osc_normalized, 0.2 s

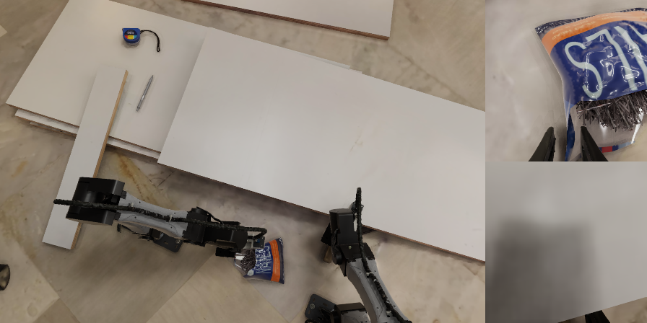R 234 -220 21, 41 -4 -91, -4 -100 3, 48. L 76 38 29, 16 -48 -86, -96 -30 -1, 27. Camera -19 -7 1100, 30 14 -95, 42 -91 0

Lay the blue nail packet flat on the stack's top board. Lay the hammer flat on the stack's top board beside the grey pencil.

[-0.004, 0.000, -0.002, 0.000, 0.000, 0.000, -0.02, 0.001, -0.002, 0.000, 0.005, -0.001, -0.001, 0.59]
